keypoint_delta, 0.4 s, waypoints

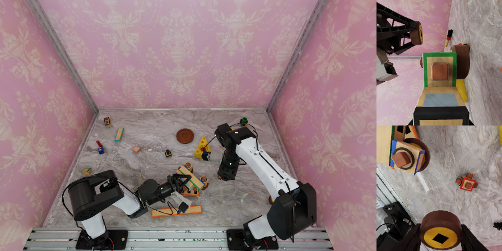R 153 713 331, -2 100 -5, 38 5 92, 51. L -7 762 327, 88 9 47, -7 100 -7, 31. Camera 872, -1 77 64, 100 1 0

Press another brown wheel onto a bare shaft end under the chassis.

R454488490500498506482500491 L500500500501489501499510499
